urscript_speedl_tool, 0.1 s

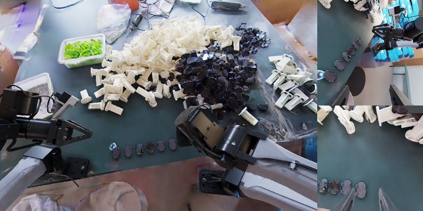R 69 530 198, -25 81 53, 97 20 16, 40. L -232 448 155, 92 39 1, 37 -85 -38, 62. Camera 632, -3 87 48, 100 4 0

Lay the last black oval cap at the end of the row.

halt
